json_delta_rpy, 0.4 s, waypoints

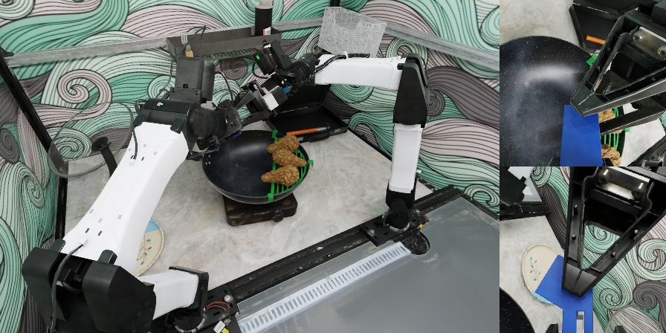R 257 77 320, -30 92 -26, 44 38 82, 33. L 222 105 324, 58 -60 -55, -32 -79 53, 24. Camera -291 292 665, 70 -32 -64, -42 -91 -1

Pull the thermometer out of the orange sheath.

{"right": {"position": {"x": 15.5, "y": -29.6, "z": 5.5}, "rotation": {"roll": -2.3, "pitch": 3.3, "yaw": -2.4}, "grip": 0.37}, "left": {"position": {"x": 0.9, "y": 1.0, "z": -1.8}, "rotation": {"roll": -1.9, "pitch": 3.0, "yaw": 1.2}, "grip": 0.00}}
